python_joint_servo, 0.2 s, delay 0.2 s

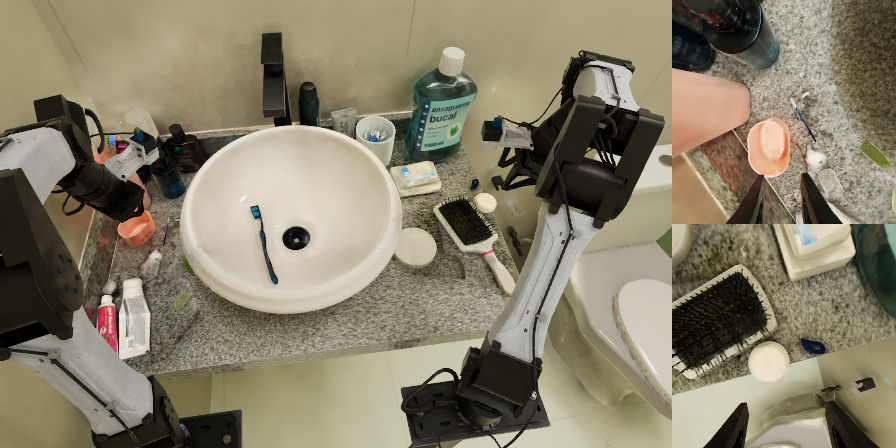R joints -33 136 119 -81 -22 -110, 399 -409 79, 10 38 -92, 97 -24 1, 57. L joints 13 102 76 -46 7 48, 390 302 107, 33 -5 -94, -56 -82 -15, 28. Camera -120 -2 720, 57 -7 -82, -13 -99 0
right.servo_j([-0.569, 2.366, 2.085, -1.414, -0.381, -1.924])
right.gripper.move(0.057)
left.servo_j([0.231, 1.783, 1.321, -0.798, 0.128, 0.836])
left.gripper.move(0.028)

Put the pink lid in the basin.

right.servo_j([-0.572, 2.369, 2.086, -1.447, -0.403, -1.935])
left.servo_j([0.235, 1.793, 1.327, -0.813, 0.138, 0.836])
